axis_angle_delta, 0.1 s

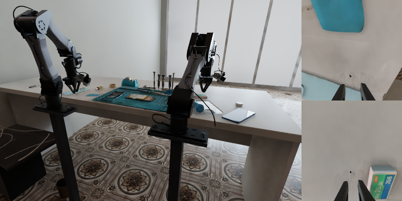R 490 -357 32, 1 0 -100, -97 -25 -1, 16. L 205 378 25, 7 3 -100, -99 -14 -7, 23. Camera -526 -410 316, 87 34 -34, 37 -93 0

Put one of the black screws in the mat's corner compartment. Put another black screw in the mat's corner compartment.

right position: 0.1 0.0 0.3; rotation: -0.10 -0.99 -0.11 0.4; gripper: 1.6
left position: 0.3 -0.1 0.3; rotation: 0.27 -0.79 -0.54 0.6; gripper: 2.2
